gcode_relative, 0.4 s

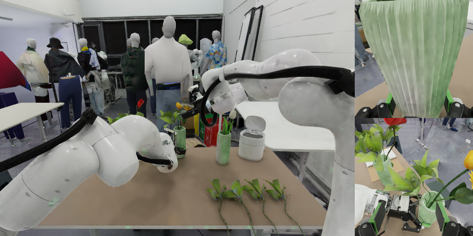R 655 -44 280, 44 76 -48, 86 -51 -1, 83. L 743 -30 47, 75 -57 -35, -61 -80 0, 73. Camera -304 -32 606, 94 1 -33, 1 -100 -1

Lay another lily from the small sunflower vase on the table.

T1 G91 G1 X12.7 Y27.0 Z-20.2 A-0.2 B0.1 C0.0 S83.2
T2 G91 G1 X0.0 Y0.0 Z0.0 A0.0 B0.0 C0.0 S32.6
